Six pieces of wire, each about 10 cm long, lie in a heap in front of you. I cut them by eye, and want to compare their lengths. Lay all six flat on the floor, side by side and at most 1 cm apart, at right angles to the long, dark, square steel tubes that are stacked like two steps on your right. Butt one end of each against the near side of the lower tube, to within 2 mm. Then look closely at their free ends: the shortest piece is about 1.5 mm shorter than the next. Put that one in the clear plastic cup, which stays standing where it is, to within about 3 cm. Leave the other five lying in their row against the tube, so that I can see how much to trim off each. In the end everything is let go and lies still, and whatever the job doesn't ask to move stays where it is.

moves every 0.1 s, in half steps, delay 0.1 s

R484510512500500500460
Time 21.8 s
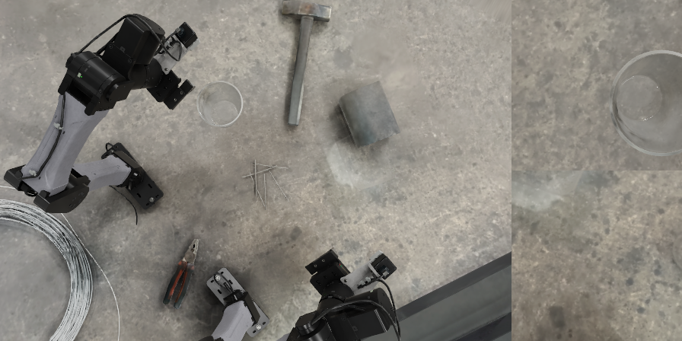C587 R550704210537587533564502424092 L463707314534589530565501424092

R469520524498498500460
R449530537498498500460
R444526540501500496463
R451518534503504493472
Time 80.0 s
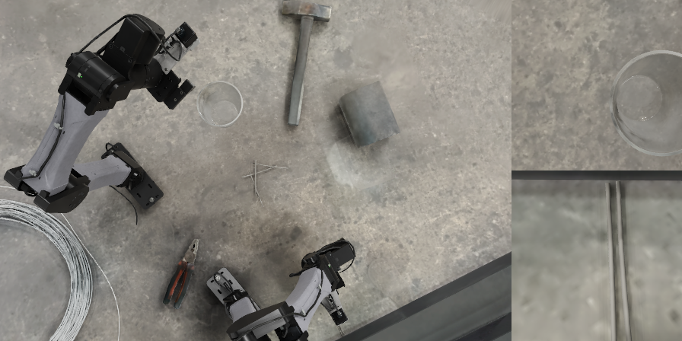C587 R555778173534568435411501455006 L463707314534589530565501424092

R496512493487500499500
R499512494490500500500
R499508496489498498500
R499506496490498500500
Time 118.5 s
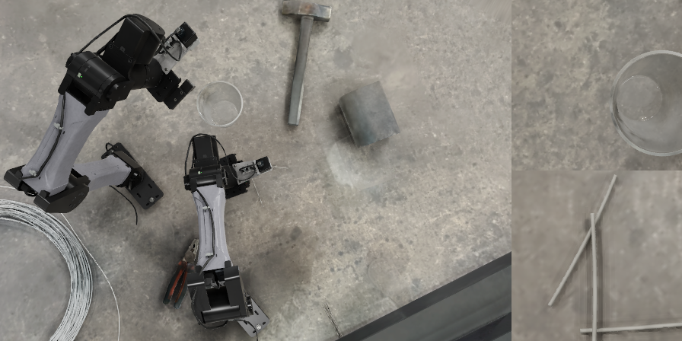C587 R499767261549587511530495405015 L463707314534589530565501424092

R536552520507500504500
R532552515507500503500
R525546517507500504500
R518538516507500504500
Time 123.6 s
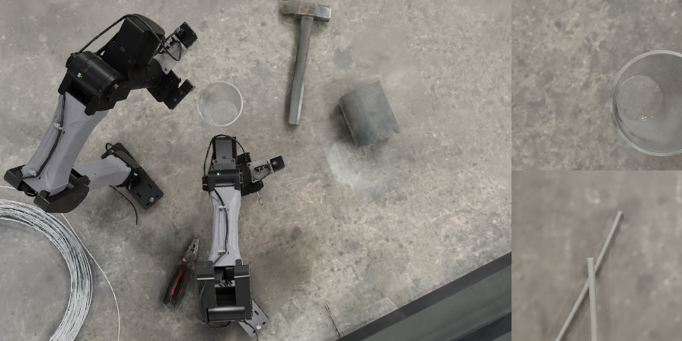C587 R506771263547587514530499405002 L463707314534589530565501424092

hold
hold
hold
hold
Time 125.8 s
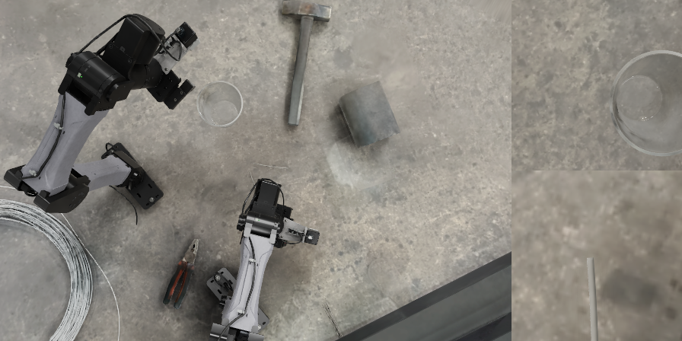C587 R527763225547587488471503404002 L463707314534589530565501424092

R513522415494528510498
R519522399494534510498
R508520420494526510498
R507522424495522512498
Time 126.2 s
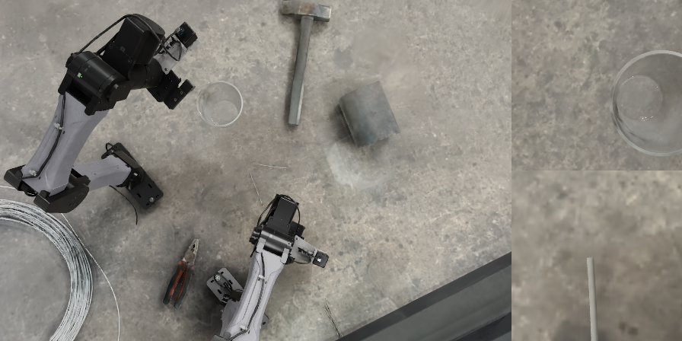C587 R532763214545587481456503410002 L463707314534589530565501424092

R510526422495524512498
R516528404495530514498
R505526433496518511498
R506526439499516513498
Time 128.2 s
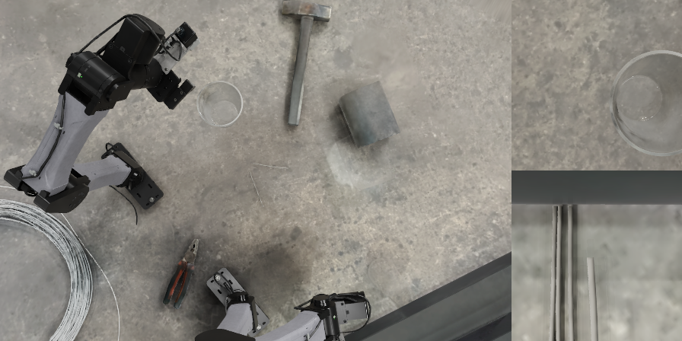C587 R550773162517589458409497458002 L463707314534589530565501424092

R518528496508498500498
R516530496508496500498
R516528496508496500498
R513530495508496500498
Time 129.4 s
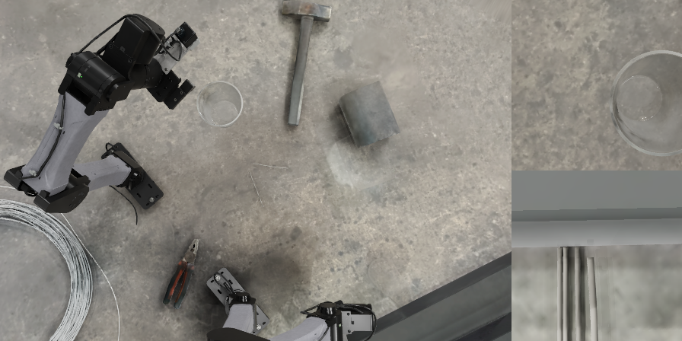C587 R554776158518589459409499458002 L463707314534589530565501424092

R495516505
R499506502
hold
hold
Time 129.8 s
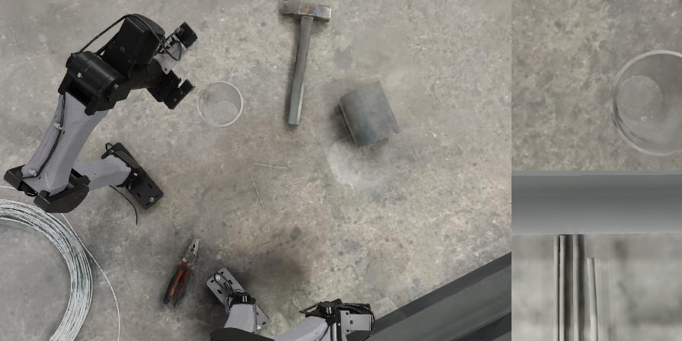C587 R553778159517590461409499458002 L463707314534589530565501424092

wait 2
R501504496
R503506493
R504508491
R506506490
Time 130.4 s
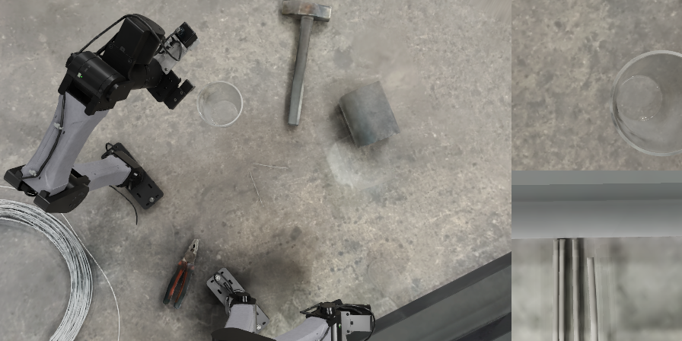C587 R553779158517591461409499458002 L463707314534589530565501424092

R506504492
R507502494
R505502497
R505500497
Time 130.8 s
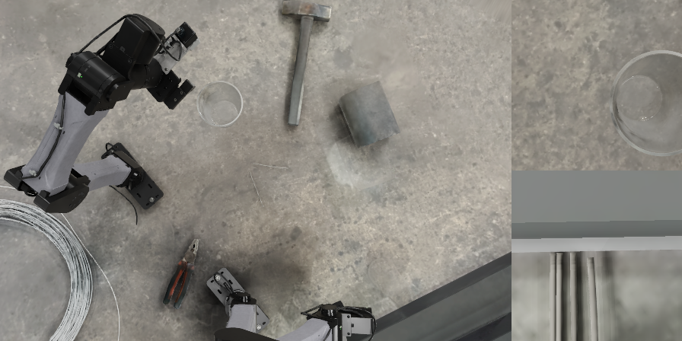C587 R554780157517591461409499458002 L463707314534589530565501424092

R504500499
R504500499
hold
hold
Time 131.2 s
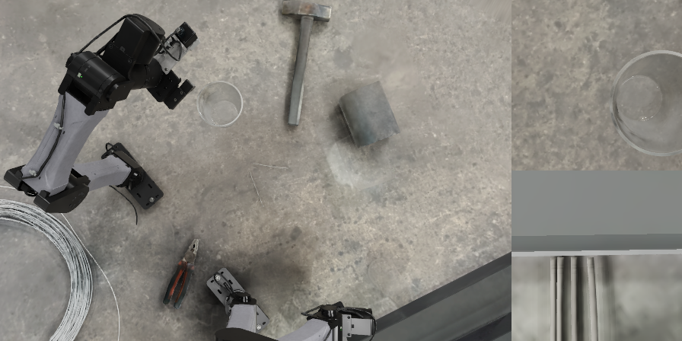C587 R554780157517591461409499458002 L463707314534589530565501424092

hold
hold
hold
R502498500500500500514
R502498500500500500506
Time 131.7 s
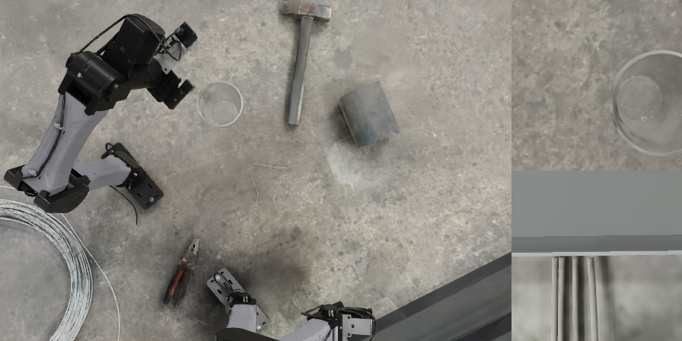C587 R554780157517591461409499458004 L463707314534589530565501424092

hold
hold
hold
hold
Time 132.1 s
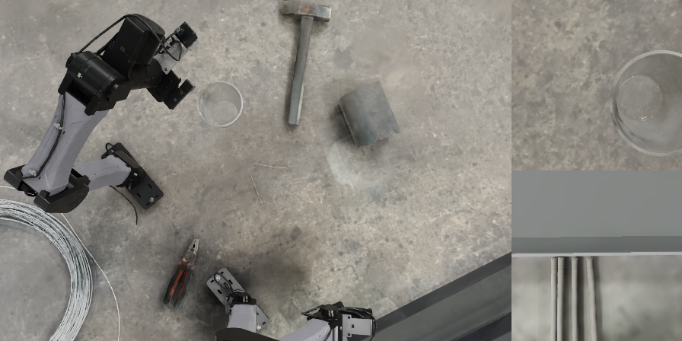C587 R554780157517591461409499458006 L463707314534589530565501424092

hold
R501486504
R499476506
R497464513500490500500
R492454518500480500500
R484448528498464500500
R480446538498452500500
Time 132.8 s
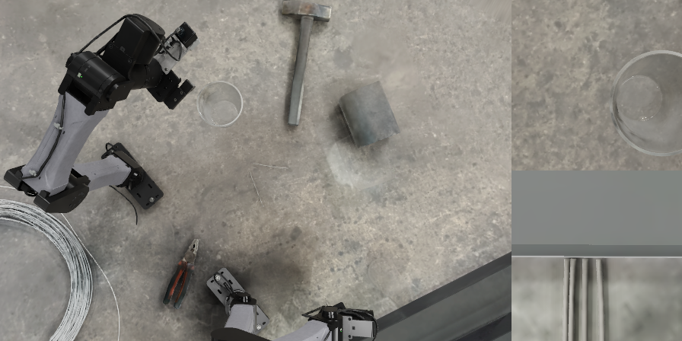C587 R555777157519590462410500456006 L463707314534589530565501424092

R474452545499444502500
R464462548497440507500
R456476549496438511500
R453482552496438511500
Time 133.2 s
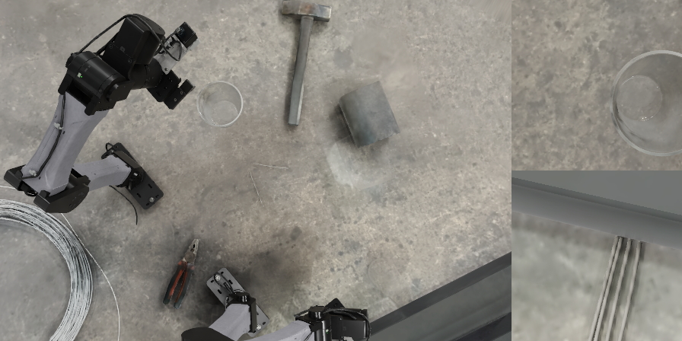C587 R555767162532589466423504437006 L463707314534589530565501424092

R453486554496438511500
R453488554496438509500
R456490556498438509500
R454492556498440509500
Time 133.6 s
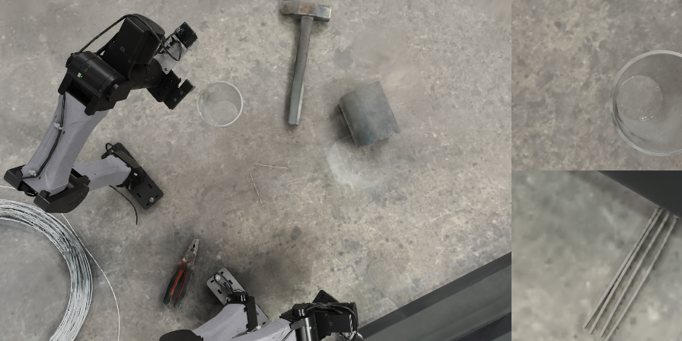C587 R551763170540589477447501415006 L463707314534589530565501424092

R454494556497440507500
R454496556497438507500
R452498557497438507500
R454498556497438507500
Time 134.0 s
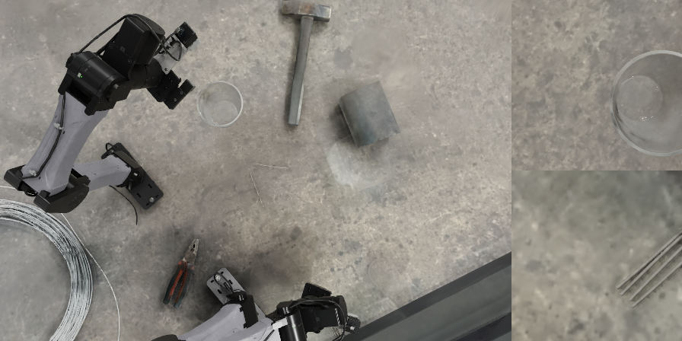C587 R547759178545588488474501404006 L463707314534589530565501424092

R452500557499438506500
R454502556499440506500
R452504557499440504500
R452504559499438504500
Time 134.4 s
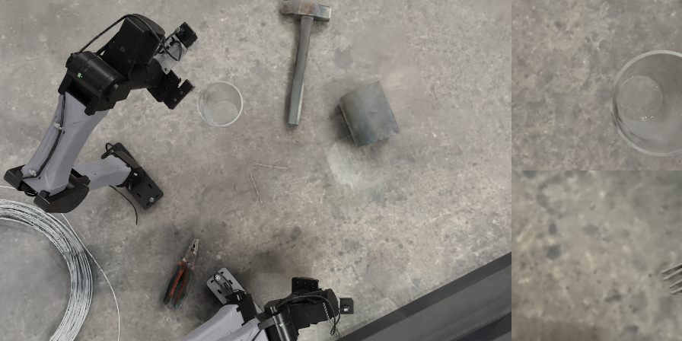C587 R542757185547588501502500400006 L463707314534589530565501424092

R454504556499438504500
R454502556501440504500
R454502556500440502500
R454500558502438501500
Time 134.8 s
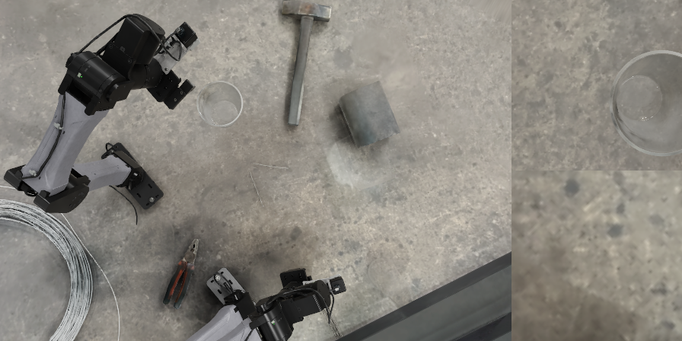C587 R538757193544589513531499405006 L463707314534589530565501424092

R456500558502438501500
R456500556502440501500
R454498558502438501500
R454498558504438501500
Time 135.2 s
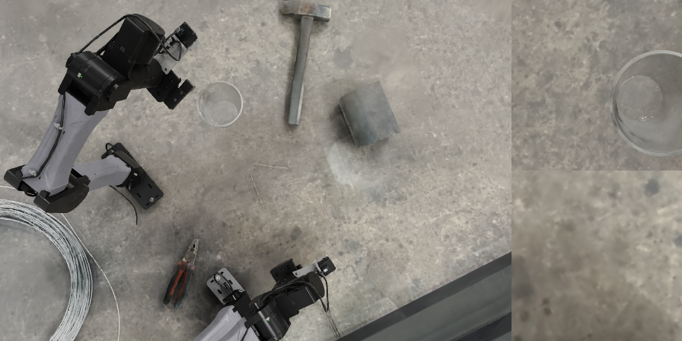C587 R533757201538589524556498417006 L463707314534589530565501424092

R457496560504438501500
R457494560506438501500
R459492563506438499500
R462488565508438498500
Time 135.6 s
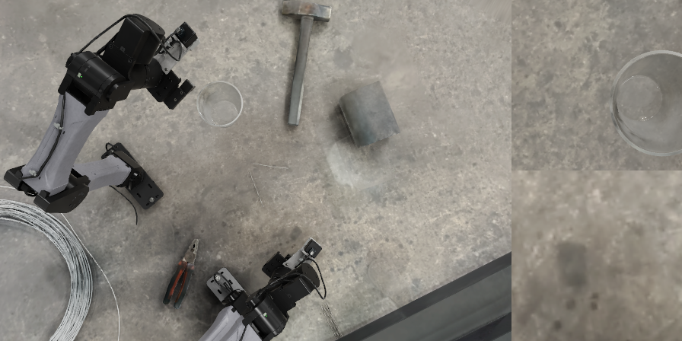C587 R527757208529590534577499437006 L463707314534589530565501424092

R465484568510438498500
R468480571512438497500
R468478573515438494500
R469478575517438494500
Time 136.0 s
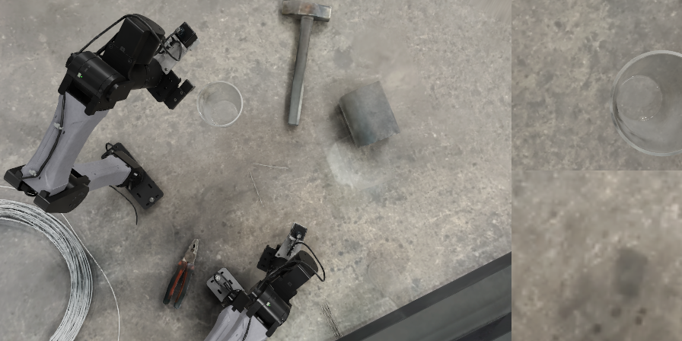C587 R522759215515591538592501461006 L463707314534589530565501424092

R466478574518438496500
R467476576518436496500
R467476576518436496500
R465478576518436496500
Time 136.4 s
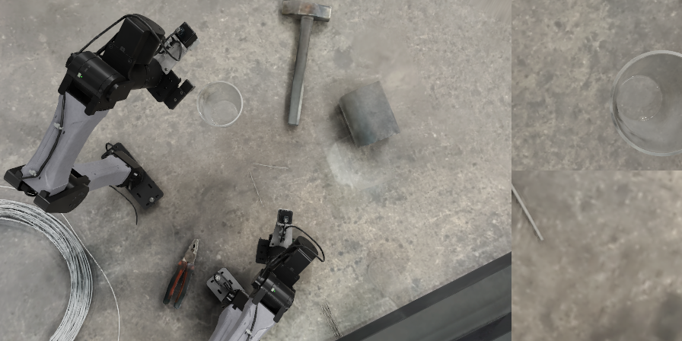C587 R517759222503591541599502489006 L463707314534589530565501424092

R473478558518454498500
R474478555516456498500
R473480552516460498500
R471480552515458501500
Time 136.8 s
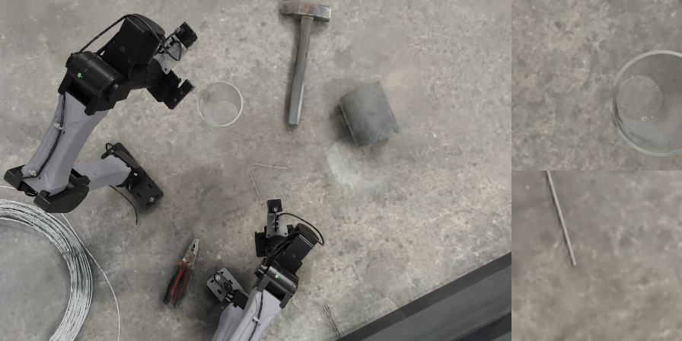C587 R515759229493590542599502511006 L463707314534589530565501424092

R475482541515468501500
R478482538515474501500
R478482536513478501500
R478482538513480501500
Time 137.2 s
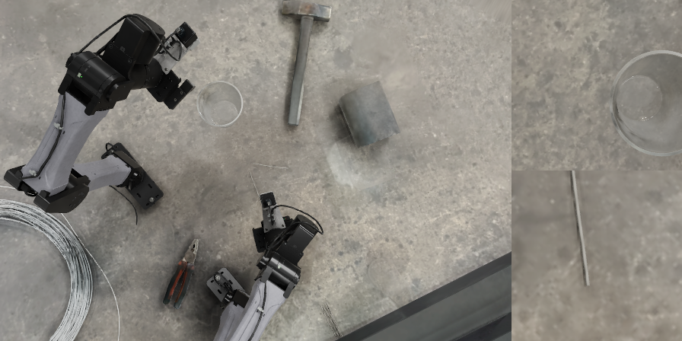C587 R513759232487590542597502524006 L463707314534589530565501424092

R478482538513482501500
R478482536513482501500
R478482536513484503500
R481482531513486503500
